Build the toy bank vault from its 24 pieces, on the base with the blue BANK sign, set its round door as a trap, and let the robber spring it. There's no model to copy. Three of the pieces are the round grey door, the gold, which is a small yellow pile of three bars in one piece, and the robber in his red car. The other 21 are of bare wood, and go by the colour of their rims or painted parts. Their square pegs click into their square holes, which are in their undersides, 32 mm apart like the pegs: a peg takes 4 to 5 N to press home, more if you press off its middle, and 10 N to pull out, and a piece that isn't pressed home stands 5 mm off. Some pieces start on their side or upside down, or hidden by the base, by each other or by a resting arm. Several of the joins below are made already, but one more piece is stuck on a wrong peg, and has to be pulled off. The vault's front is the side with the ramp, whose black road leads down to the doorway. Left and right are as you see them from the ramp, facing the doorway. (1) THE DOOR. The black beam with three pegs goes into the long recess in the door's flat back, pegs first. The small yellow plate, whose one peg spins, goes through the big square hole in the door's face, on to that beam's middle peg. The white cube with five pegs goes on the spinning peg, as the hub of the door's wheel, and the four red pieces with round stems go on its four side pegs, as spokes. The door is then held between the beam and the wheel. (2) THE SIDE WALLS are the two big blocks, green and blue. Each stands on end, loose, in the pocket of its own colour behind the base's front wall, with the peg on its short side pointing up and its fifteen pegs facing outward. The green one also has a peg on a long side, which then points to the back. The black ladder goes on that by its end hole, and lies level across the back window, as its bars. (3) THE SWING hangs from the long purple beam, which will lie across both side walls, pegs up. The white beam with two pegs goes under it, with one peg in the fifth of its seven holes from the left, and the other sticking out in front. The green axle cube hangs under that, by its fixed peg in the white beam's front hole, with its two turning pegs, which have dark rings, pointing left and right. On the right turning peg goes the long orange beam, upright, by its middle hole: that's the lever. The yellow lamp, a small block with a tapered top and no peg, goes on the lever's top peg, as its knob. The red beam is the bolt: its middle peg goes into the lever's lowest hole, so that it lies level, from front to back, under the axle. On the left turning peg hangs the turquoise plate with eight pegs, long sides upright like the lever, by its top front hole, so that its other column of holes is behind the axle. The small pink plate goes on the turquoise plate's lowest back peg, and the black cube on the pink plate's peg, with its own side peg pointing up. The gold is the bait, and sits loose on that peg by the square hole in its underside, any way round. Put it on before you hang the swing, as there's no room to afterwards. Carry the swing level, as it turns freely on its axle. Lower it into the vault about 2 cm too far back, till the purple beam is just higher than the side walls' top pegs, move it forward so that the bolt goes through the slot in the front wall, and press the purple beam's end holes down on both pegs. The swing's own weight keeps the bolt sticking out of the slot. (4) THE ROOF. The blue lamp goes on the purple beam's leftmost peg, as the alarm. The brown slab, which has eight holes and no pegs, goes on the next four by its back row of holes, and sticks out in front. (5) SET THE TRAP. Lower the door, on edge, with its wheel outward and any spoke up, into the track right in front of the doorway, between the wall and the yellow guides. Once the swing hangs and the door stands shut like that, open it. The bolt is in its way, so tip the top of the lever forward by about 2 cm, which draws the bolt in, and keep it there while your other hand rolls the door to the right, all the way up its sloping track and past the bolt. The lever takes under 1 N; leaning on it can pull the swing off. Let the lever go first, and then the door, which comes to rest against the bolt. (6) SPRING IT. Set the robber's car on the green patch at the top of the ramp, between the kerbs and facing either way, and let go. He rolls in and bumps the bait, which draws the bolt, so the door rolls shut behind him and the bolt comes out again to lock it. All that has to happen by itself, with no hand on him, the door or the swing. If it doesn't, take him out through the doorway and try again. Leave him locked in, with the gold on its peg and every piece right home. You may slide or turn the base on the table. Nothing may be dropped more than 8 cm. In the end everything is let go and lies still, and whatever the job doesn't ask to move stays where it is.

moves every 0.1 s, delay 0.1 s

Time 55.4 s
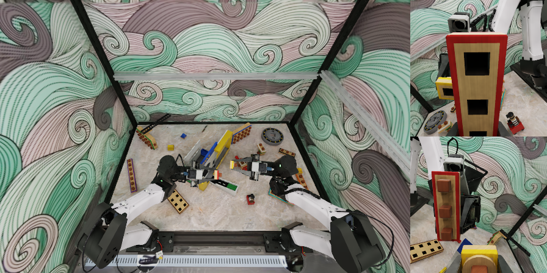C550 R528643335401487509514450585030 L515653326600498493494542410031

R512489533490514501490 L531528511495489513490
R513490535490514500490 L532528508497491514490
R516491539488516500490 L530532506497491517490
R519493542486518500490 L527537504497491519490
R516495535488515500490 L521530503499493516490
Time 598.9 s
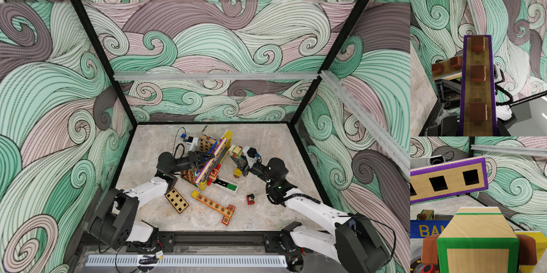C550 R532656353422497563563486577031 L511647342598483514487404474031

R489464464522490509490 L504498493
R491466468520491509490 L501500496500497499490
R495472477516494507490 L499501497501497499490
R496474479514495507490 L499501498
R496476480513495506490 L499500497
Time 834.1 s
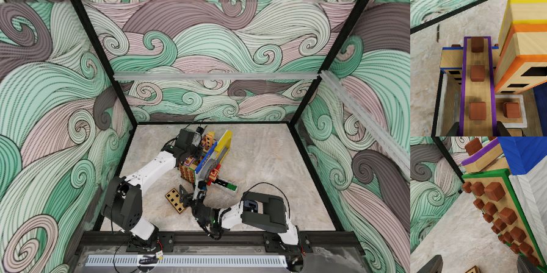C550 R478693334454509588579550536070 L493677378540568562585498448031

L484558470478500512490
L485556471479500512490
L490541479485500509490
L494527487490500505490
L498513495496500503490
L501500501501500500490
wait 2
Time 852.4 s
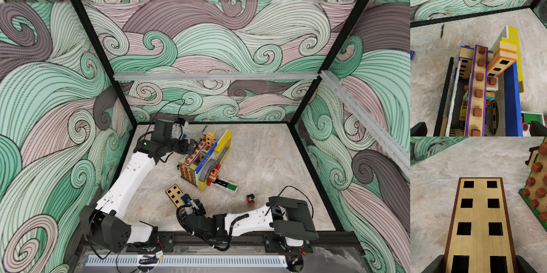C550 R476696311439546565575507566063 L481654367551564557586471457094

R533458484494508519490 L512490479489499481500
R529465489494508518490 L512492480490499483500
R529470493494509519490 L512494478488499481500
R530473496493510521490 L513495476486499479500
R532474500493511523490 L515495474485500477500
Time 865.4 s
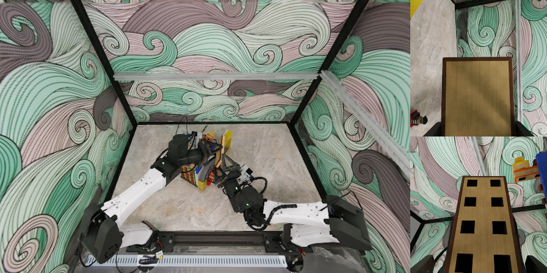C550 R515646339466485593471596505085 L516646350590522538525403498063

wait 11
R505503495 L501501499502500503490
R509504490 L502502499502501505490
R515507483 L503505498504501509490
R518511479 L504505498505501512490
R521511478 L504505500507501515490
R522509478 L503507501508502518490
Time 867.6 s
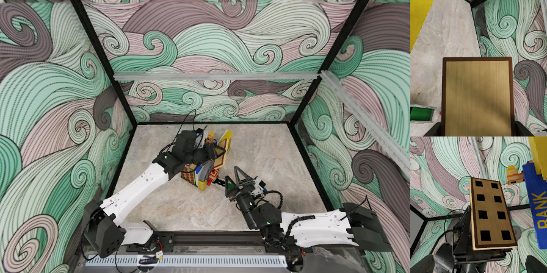C550 R526649327466485593471596505085 L516649349581545537554419478063

R501504499 L478517505506508528490
R500504499 L474517506506509528490
R500504498 L470517508505509528490
R499505498 L468517510505508528490
R499504498 L468518510504508529490
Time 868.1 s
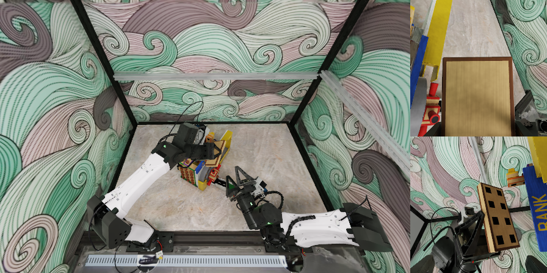C550 R527649327467485593472596505085 L509651352569564535572441463063

R499505498 L469517511504507529490
R499505498 L469517513504506528490
R499505498 L470516514503505526490
R499505498 L470516515503504525490
R499505498 L473514515503503523490
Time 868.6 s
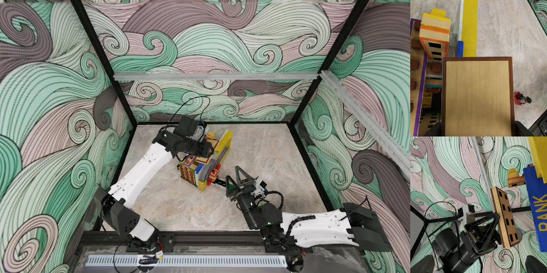C550 R527649327467485593471596505085 L500655358551578536582468453063

R499505498 L475513515502502522490
R499505498 L477512514501502520490
R499505498 L478512514501501518490
R499504499 L479514512500501516490
R499503500 L481514511500501514490
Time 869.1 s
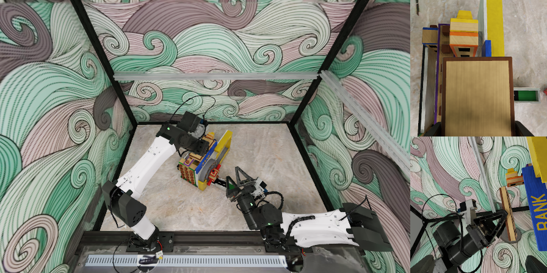C550 R527649327466485593472596505085 L495657362537585539585487448063

R499502500 L486514510499500511490
R499502500 L490514509499499508490
R499502500 L493512507498498505490
R498502500 L494512507498498504490
R498502500 L495514507498498503490
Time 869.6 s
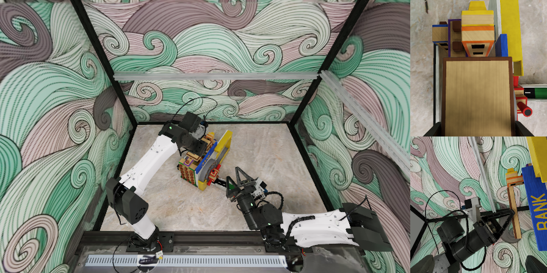C550 R527649326466485593471596505085 L493660365530587540584496446063

R498502500 L496514507498498503490
R498502500 L496517507497498502490
R498502500 L496517507497497502490
R499502500 L496517507497497502490
L496514505497498502490
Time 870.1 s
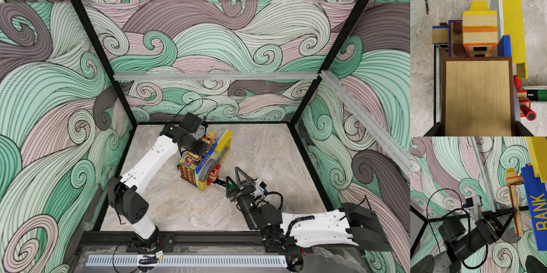C550 R527650326466485593472596505085 L493662366530587540584496446063

L496512505497498502490
L495511504497498502490
L495511503496498502490
L495511503496497502490
L495511503496498502490
L495511503496498502490
L495510502496498502490
L496510502496498502490
L496510502496498502490
L496510502497498502490
L496510502497498502490
L496510502497498502490
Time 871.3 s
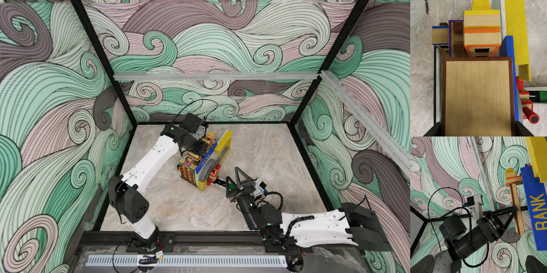C550 R527650326466485593472596505085 L493663367529587540584497446063

L496510502496498502490
L496510502496498502490
L496509501497498502490
L495507501497498502490
L495506500497498502490
L495505500498498502490
L495505500498498502490
L495506500497498501490
L496506500497498501490
L496506500497498501490
L496505500497498501490
L496506500497498501490
L496505500497498501490
L496506500497498501490
L496505500497498501490
L496506500497498501490
L496505500497498501490
L496506500497498501490
L496506500497498501490
L496506500497498501490
L496506500497498501490
L496505500497498501490
L496505500497498501490
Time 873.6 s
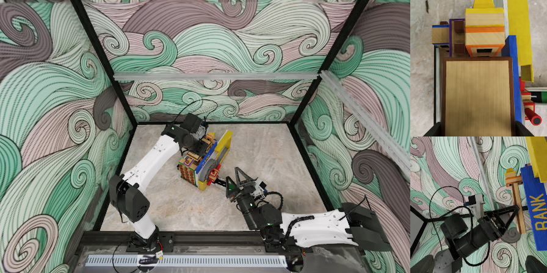C550 R527650326466485593472596505085 L492664367529587540584497446063

L498505499
L498503498
L498502498
L498502498
L498502498
L498502498
L498504500
L499506501
L499507503
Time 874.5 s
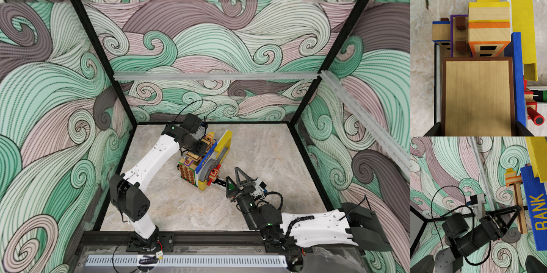C550 R527650326466485593472596505085 L492666367528588539585497447063

L500508504
L500509504
L501509505
L502507505
L502504504
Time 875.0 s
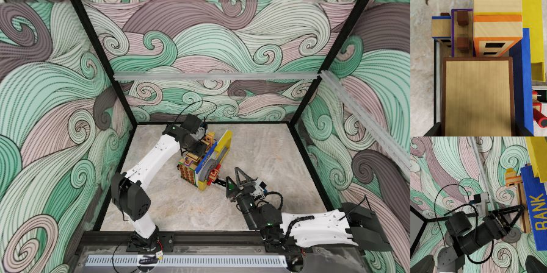C550 R527650326466485593472596505085 L491668368526589537585497448063

L502502504
L502502503
L502501503
L502502503
L502502502
L502502502
L502502502
L502502502
L502501502
L502501502
L501501502
L501502502
L501502502
L501501502
L501501501
L501501501
L501501501
L502503501
L503505502
L503504501
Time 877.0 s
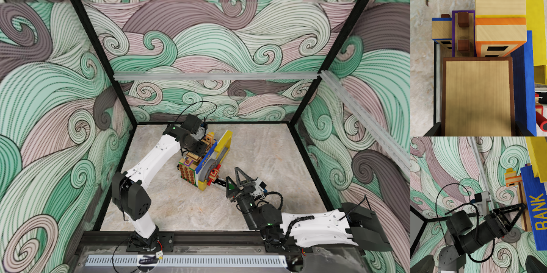C550 R527650326466485593472596505085 L492669369527589538585497448063

L503502501
L503501501
L503501501
L503501501
L502501500
L502501500
L502501500
L502500500
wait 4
L502501499
L501502499
hold
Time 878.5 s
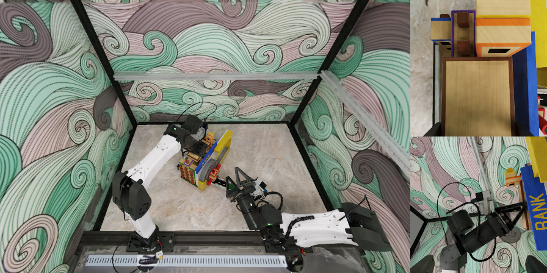C550 R527650326466485593472596505085 L492669369527588538585497448063

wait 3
L500500499
L500502499
L500503499
L500504499
L500506498
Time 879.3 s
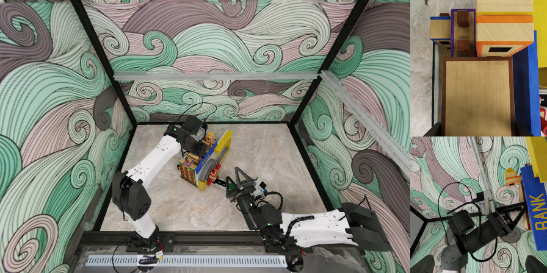C550 R527650326466485593472596505085 L492670369527588539585497448063

L499507497498500501490
L499508496497500502490
L498510495496500502490
L498511494496500503490
L497513493495500503490
L497514493494500503490
L496516492494500504490
L496516492494500504490
L497516492494500504490
L498513493495501503490
L498510495496500502490
L499507497498500501490
L500504499499501501490
L500504499
L500504499
L500504499
L500504499
L500504499
L500504499
L500504499
L500504499
L500504499
L500504499
L500504499
L500504499
L500504499
L500504499
L500504499
L500504499
L500504499
L500503499
L500504499
L500503499
L500503499
L500503499
L500503499
L500503499
L500503499
L500503499
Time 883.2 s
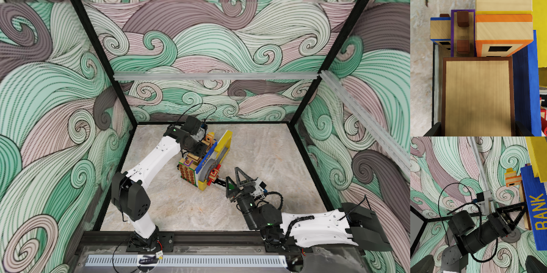C550 R527650326466485593472596505085 L492670369527588539585497448063

L500503499
L500503499
L500499499
L500496500
L500492500500500500490
L500488500
L500485497
L499482495
L498479492
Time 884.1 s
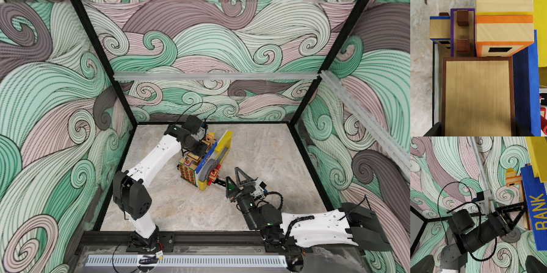C550 R527650326466485593472596505085 L492670369526589537585497448063

L498473491502500499490
L497468488
L497466486
L496470487
L497471491504499498490
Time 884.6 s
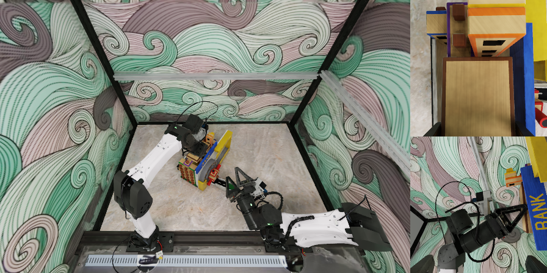C550 R527650326466485593472596505085 L492669367524591534585497447063

L497472494504499497490
L497472495505499497490
L498473497505499496490
L499473498506499496490
L499473498506499496490
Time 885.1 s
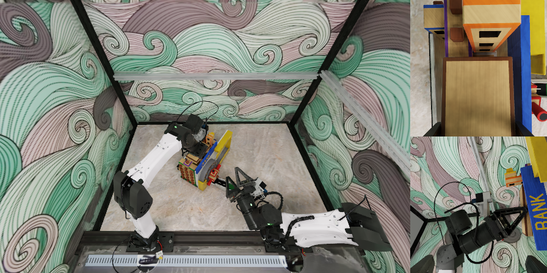C550 R527650326466485593472596505085 L491669366524591533585497447063

L498473498506499496490
L498473498506499496490
L499473498506499496490
L498473498506499496490
L498473498506499496490
L499473498506499496490
L498473498506499496490
L500500500500500500490
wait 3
L499492499502500499490
L499479498505499497490
L498472498506499496490
L498472498506499497490
L498473498506499497490
L498473498506499497490
L499473499506499496490
L499473499506499496490
L499473499506499496490
L499473499506499496490
L499473499506499496490
L499474500506499496490
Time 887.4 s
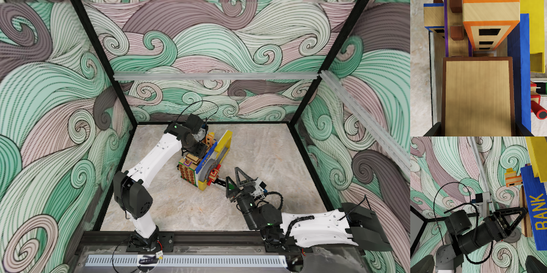C550 R527650326466485593472596505085 L491668365524592533585497447063

L499478500506499497490
L499484499505499497490
L500491500503499498490
L500494500
L500495501
